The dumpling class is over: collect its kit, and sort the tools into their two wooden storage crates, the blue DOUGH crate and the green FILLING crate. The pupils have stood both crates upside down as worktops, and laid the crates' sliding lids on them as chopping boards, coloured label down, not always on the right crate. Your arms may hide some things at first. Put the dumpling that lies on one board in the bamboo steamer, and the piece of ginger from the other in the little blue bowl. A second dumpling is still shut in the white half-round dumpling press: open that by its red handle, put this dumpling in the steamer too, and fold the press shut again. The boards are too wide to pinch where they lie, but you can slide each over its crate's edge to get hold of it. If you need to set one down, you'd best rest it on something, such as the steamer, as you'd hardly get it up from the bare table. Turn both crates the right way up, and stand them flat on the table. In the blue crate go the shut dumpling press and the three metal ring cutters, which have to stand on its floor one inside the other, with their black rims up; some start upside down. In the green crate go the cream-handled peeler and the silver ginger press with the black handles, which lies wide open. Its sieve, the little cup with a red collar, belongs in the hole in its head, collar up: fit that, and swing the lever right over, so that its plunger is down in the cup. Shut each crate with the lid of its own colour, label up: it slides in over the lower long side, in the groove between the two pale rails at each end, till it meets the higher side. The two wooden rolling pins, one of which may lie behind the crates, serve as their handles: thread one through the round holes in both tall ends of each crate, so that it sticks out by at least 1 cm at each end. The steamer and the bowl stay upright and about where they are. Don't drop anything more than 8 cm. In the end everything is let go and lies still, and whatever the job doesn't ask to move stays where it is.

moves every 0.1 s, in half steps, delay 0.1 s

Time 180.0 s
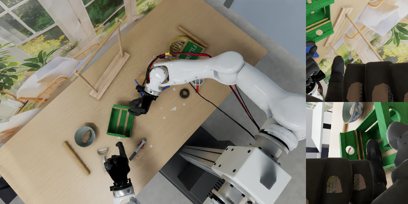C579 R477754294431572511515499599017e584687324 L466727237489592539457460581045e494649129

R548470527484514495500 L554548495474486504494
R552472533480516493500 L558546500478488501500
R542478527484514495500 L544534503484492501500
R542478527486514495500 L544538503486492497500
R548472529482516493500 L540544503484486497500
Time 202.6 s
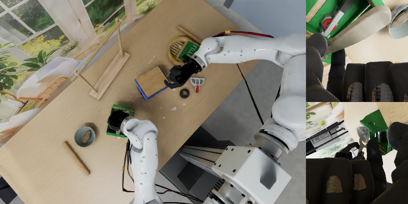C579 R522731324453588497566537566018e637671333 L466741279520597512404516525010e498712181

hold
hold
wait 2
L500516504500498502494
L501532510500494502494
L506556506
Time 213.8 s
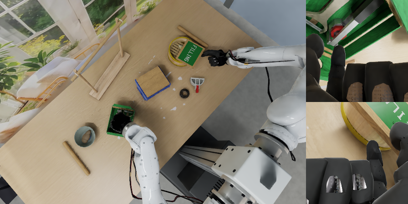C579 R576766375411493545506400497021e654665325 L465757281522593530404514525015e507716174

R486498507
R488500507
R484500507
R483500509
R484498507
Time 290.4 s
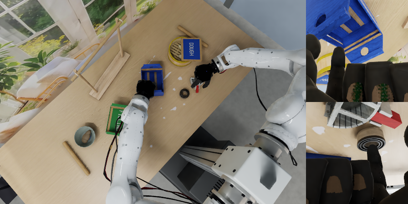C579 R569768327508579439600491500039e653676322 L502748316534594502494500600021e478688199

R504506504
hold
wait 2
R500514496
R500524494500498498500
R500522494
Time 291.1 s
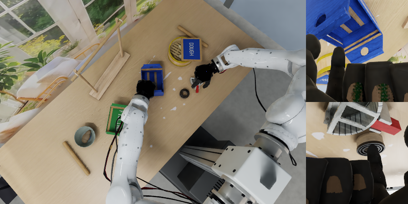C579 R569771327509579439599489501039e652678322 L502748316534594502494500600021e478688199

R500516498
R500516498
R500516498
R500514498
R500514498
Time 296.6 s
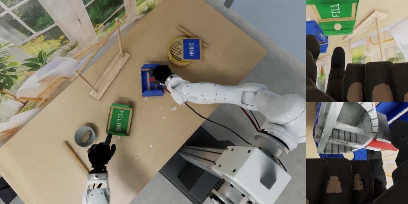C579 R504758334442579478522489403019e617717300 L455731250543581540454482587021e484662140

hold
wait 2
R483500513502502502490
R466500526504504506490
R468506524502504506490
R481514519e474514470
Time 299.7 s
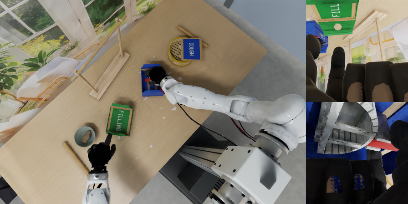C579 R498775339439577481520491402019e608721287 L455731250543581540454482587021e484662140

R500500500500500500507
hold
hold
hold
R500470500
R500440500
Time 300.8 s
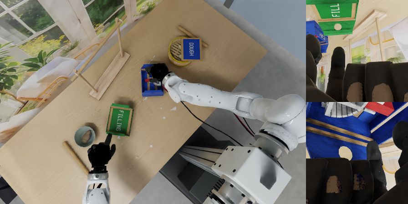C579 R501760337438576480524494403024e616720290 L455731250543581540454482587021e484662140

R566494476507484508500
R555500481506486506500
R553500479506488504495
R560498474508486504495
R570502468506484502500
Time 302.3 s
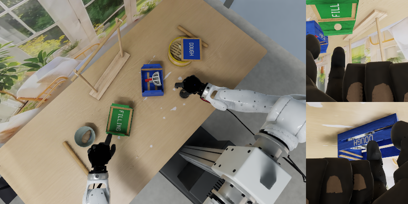C579 R542764318442574467557508418022e661702285 L455731250543581540454482587021e484662140

R550516477502486504500
R556524477502486500500
R547522483502490500500
R537516486502492502495
R531516488500492500495
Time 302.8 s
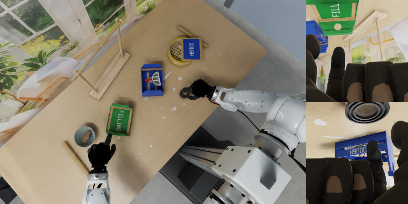C579 R553767313443573462565511424019e667696285 L455731250543581540454482587021e484662140

R525514492500494500500
R520510495502496500500
R518508495502496500500
R514506495
R514506495500496500500
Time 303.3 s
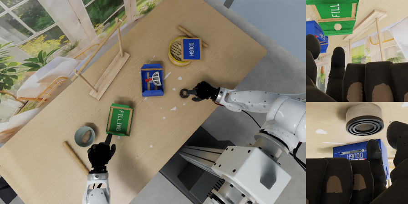C579 R557769311444573460567512427016e669693285 L455731250543581540454482587021e484662140

R514506495
R514506497502496500500
R508504499
R504502500
hold
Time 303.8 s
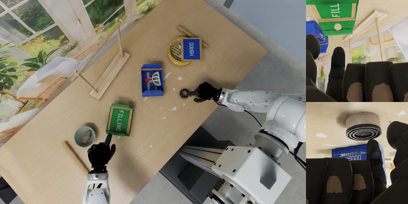C579 R560770310445573459569512429016e669693286 L455731250543581540454482587021e484662140

hold
R485502515500500500506
R472504532500500500506
R472512528
R481524513
R488538497
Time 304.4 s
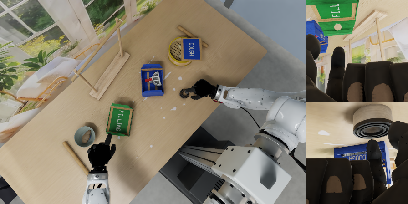C579 R555773315445573459569512429018e666696287 L455731250543581540454482587021e484662140

R490540495
R494528496
R498512498500500500480
R500502498500500500480
hold
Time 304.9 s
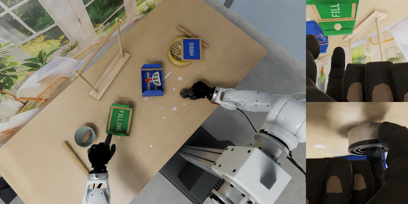C579 R554778314445573459569513429004e663700286 L455731250543581540454482587021e484662140

hold
hold
R500486498
R500472498
R498460502
R496458502
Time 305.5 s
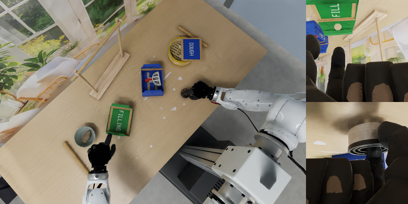C579 R554775314445573459569512429004e665698286 L455731250543581540454482587021e484662140

R498472502
R498488502
hold
R498496502
hold
R498496502
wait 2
R477484513500494498500
R456470523502488494500
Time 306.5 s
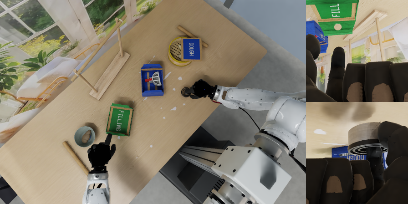C579 R553771315447574458570510430004e665696289 L455731250543581540454482587021e484662140

R433450538504482492500
R421442543505480490500
R423444541504480492500
R432454532504482494500
R440466528502484494500
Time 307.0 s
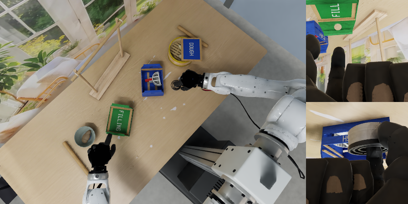C579 R536759324461579452582506443004e656699300 L455731250543581540454482587021e484662140

R436476524502482498500
R428484522502480500500
R439492516500484500500
R439502510500484502500
R440512502500482504500
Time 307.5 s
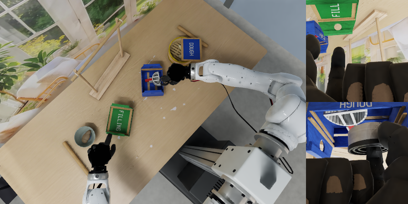C579 R521756327470579447590506457004e642704307 L455731250543581540454482587021e484662140

R446514501500484504500
R462512504498488502500
R470512500498490504500
R474514498500492504500
R478514495498494502500
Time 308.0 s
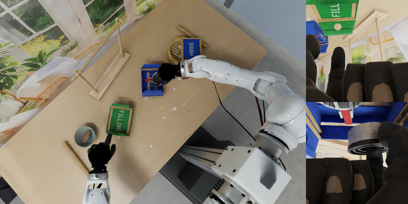C579 R511758327473578443594509467004e630708310 L455731250543581540454482587021e484662140

R482512497498494502500
R484510497
R486510497500496502500
R486508495
R486510497500496502500
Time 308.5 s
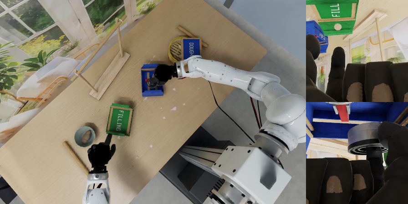C579 R507760327473577442595510471004e625709310 L455731250543581540454482587021e484662140

R488508495
R494504498
hold
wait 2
R489506489494500498500
R479510479488504493500
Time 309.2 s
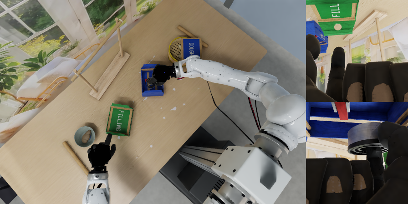C579 R505761326474576440595510471004e623710310 L455731250543581540454482587021e484662140

R483518483492504496500
R491526491
R498536500
R500538500
R502538500
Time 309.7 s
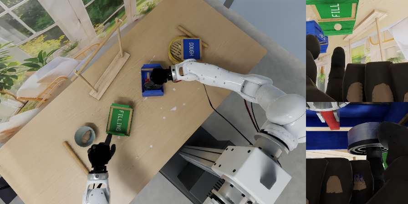C579 R502769323474574438595508469004e618712308 L455731250543581540454482587021e484662140

R502532498
R500526498
R500514500
R500512500
R500512500
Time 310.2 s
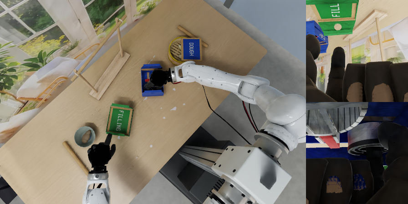C579 R502773324474574438595508469004e616712307 L455731250543581540454482587021e484662140

R500516498
R500516500
R500516500
R500512500
R500506498
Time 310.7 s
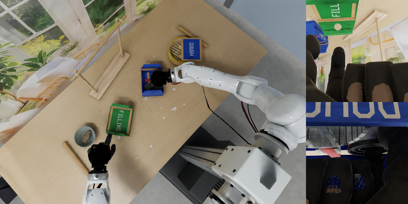C579 R502777324474574438595507469004e615713307 L455731250543581540454482587021e484662140

hold
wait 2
R500500498498500500514
R500500498498500500512
hold
hold
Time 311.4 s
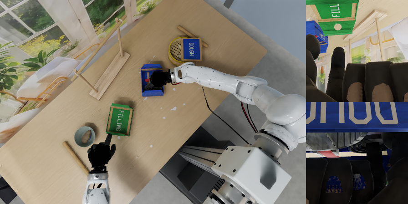C579 R502777323474574438595507469009e615713307 L455731250543581540454482587021e484662140

hold
hold
R500468502
R500438502
R500424504
R506432502498502502500
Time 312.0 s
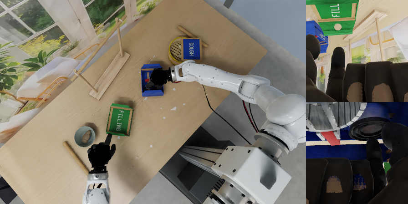C579 R503768324475574437595506469009e619712308 L455731250543581540454482587021e484662140

R523448513488508503500
R537462522482514507500
R552476533476518506500
R558478534470520506500
R562480538470522506500
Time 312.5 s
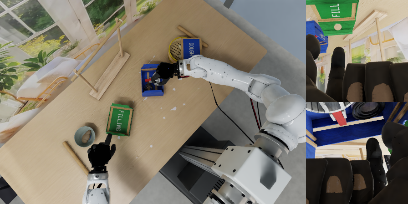C579 R512758329462558428590504456009e629710307 L455731250543581540454482587021e484662140

R562480536472522506500
R562482536470522506500
R560482538470522506500
R560482536470520504500
R562480536470520504500
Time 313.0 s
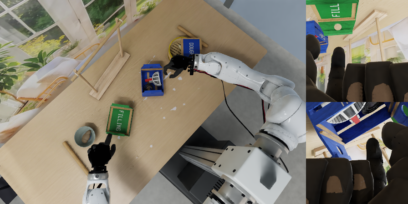C579 R527752339444533424579493439009e641707304 L455731250543581540454482587021e484662140

R562480536472522506505
R562480536472522506505
R560482534470520506500
R560480536470520504500
R560484534470522504500
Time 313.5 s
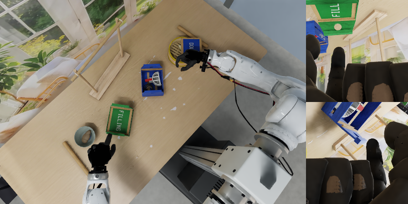C579 R542746348429508430567478429013e651702301 L455731250543581540454482587021e484662140

R560484534470522504500
R560490532470520504500
R558490534470520502500
R558496534470522500500
R558498534470522500500
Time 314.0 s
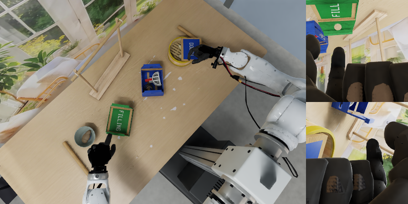C579 R557743358416487447553459426013e659698298 L455731250543581540454482587021e484662140

R558504532470522500505
R556506534470522500505
R556510534470522498500e520478493
R558514534468522498500e520478495
R556518532468522496500
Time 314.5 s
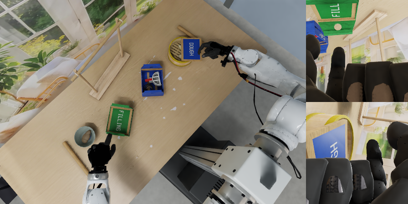C579 R572745367407473474537436432017e665694294 L455731250543581540454482587021e484662140

R554518531470522496500
R542512529470522496500
R534510526470522498500
R523506521470522498505
R517506521470524498505
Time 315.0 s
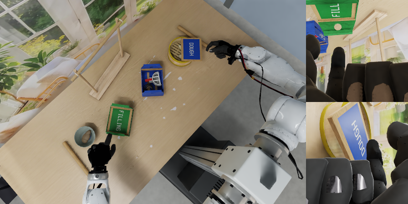C579 R582749375404472503522418447020e667692292 L455731250543581540454482587021e484662140

R507500518472524500500
R503500516472524500500
R497498514472524500500
R495496514472524498500
R491494513474524500500
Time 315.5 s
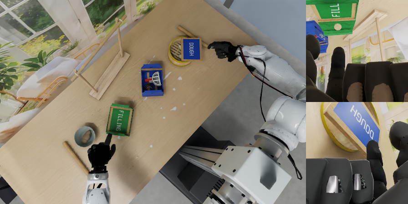C579 R583750379407478530511407466021e667694290 L455731250543581540454482587021e484662140

R487492515474524500500
R485494513474522500500
R483490513478520501500
R487492509484516501500e476528492
R486490507486516501500e476528494
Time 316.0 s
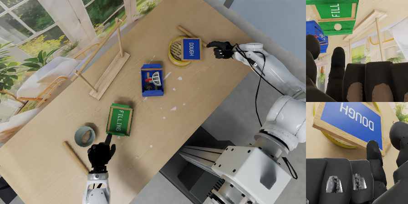C579 R581750382415487552506401486021e663699288 L455731250543581540454482587021e484662140

R485492509482518501500
R485490509484514501500
R490492507494506502500
R494494502e504494506
Re506492506
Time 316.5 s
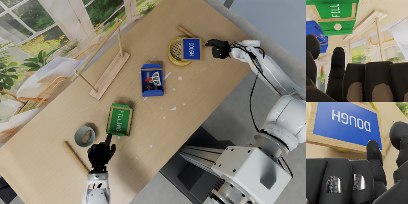C579 R579749384421492561506400495021e659704288 L455731250543581540454482587021e484662140

hold
hold
hold
hold
hold
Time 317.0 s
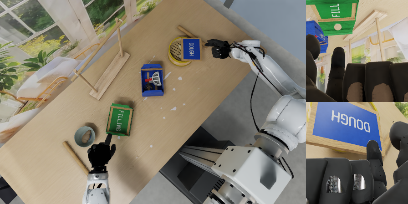C579 R579749383421493561506400495021e660703288 L455731250543581540454482587021e484662140

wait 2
R517518487492500494500
R532536472487498489500
R532542472491498489500
R525540478492500494500e522474503
R505546488500502502500e512484507
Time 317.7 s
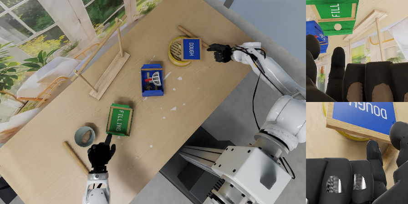C579 R584756378420502560500400502021e661702287 L455731250543581540454482587021e484662140

R492552497508502504500
R480548505507502508500
R471536514507502508500
R469520522504502504500
R471508520
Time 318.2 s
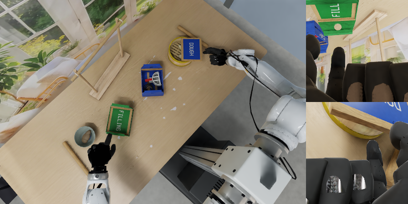C579 R579765380421494561504400496021e659703289 L455731250543581540454482587021e484662140

R477500521
R487500511
R491500509
R491502511
R489500511
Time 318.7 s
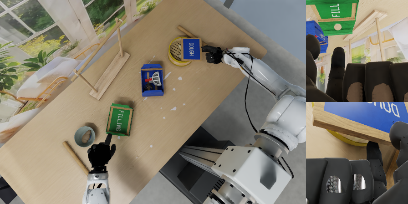C579 R574765383421494561505400496021e655705293 L455731250543581540454482587021e484662140

R489500511
R489500511
R489502511
R494502508
R498502504500500500477
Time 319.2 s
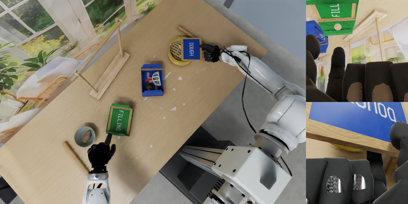C579 R572765385421493561505400496021e653706294 L455731250543581540454482587021e484662140

R502502502500500500477
hold
hold
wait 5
R500480494 L523494519492500499506
R499458488498498498498 L544490539486502499506
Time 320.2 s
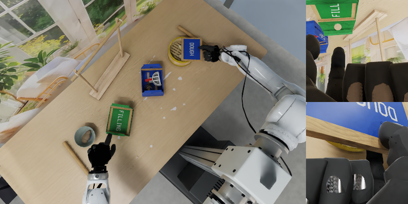C579 R573765385421494561504400496005e653705294 L456732251543582537453485587023e484663140

R494456476498494494498 L561476554488508499511
R492466465499492492498 L561478556486508499509
R493476459497492492498 L559478554486506497500
R487478451498490494498 L559476554488506497510
R482480441498486496498 L559478554488506499509
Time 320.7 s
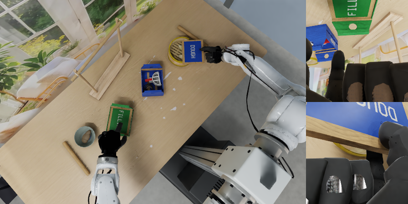C579 R571757377417501556497400498005e658703292 L469728263545586524456499590038e481665144

R480482433498484498498 L561478554486506499505
R489488459500492500498e520480499 L540484533492506499500
R483496459500492506498e518482497 L538482532494506500509
R474502442501486510498 L546488539488504499509
R467504428499482514498 L561480552488506499505
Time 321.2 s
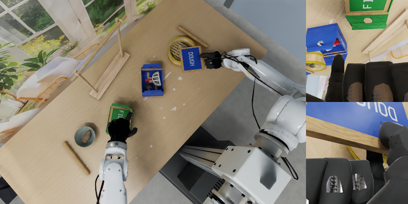C579 R566755362411498546502400498005e662700289 L481725274547588511459511591049e477669154

R477504450499490510498 L540484535492504499500
R479506457499492508498 L540482535492506499509
R471506446501490510498 L547486543486504499509
R466510436499488512498 L559480554486506499500e485532577
R479508459497492508498 L534488530492504499500e493524546
